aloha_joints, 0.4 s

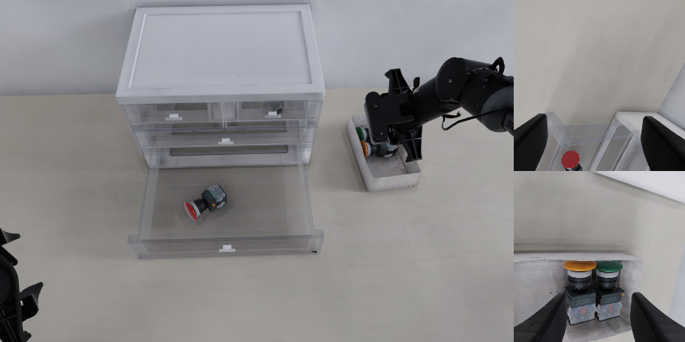R joints -3 117 -91 15 44 -106, 493 -218 129, 41 20 -89, 88 16 44, 43. L joints 20 46 -29 -14 42 -81, 208 348 190, 60 9 -79, 72 36 59, 66. Camera 12 32 697, 56 -1 -83, -2 -100 0
[0.356, 0.804, -0.504, -0.252, 0.738, -1.415, 0.67, -0.052, 2.042, -1.590, 0.265, 0.777, -1.850, 0.44]

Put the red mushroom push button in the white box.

[0.356, 0.804, -0.504, -0.252, 0.738, -1.415, 0.68, 0.056, 1.947, -1.502, 0.243, 0.804, -1.794, 0.44]
